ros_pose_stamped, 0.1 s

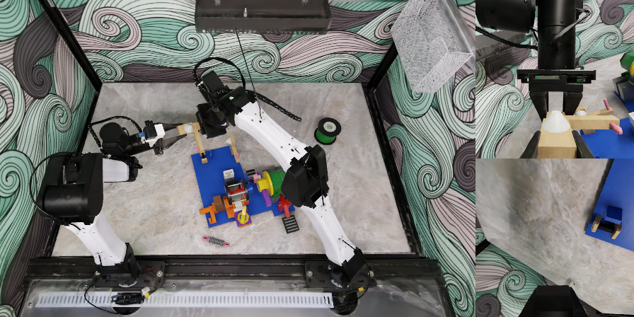R 420 110 159, 26 48 -84, -84 -31 -44, 24. L 378 163 201, 34 -94 3, -84 -32 -44, 30. Camera -90 0 890, 48 -1 -88, 0 -100 1
right_pose: {position: {x: 0.4197, y: 0.1098, z: 0.1586}, orientation: {x: -0.810, y: 0.513, z: 0.021, w: 0.284}}
right_gripper: {position: 0.0243}
left_pose: {position: {x: 0.3780, y: 0.1627, z: 0.2013}, orientation: {x: 0.464, y: -0.517, z: 0.665, w: 0.272}}
left_gripper: {position: 0.0296}

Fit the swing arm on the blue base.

right_pose: {position: {x: 0.4198, y: 0.1098, z: 0.1597}, orientation: {x: -0.810, y: 0.513, z: 0.021, w: 0.283}}
right_gripper: {position: 0.0386}
left_pose: {position: {x: 0.3791, y: 0.1627, z: 0.2012}, orientation: {x: 0.464, y: -0.517, z: 0.665, w: 0.272}}
left_gripper: {position: 0.0005}
